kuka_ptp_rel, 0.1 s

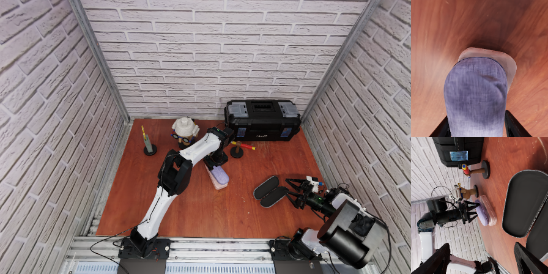R joints -44 74 29 -51 -74 -1, 224 -299 130, 66 70 -28, -27 -14 -95, 77. L joints -39 136 121 -75 0 -71, 360 14 64, 0 0 -100, 53 -85 0, 58. Camera -116 73 900, 62 -1 -78, 1 -100 2

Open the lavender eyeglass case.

R: GRIP(77.0)
L: PTP_REL {A1 -0.03, A2 -0.07, A3 1.84, A4 -1.87, A5 0.01, A6 -0.02}
L: GRIP(45.3)
